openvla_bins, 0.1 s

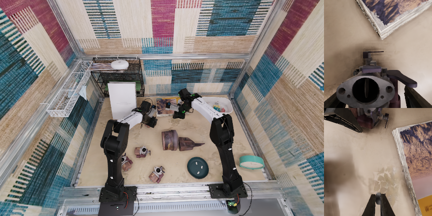R 90 61 981, -47 49 74, 18 -76 62, 7. L -85 102 1026, 22 26 94, 88 37 -31, 78. Camera 895, -1 -63 -78

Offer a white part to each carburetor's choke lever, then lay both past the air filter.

128 128 128 128 128 128 0 127 123 119 130 129 127 227
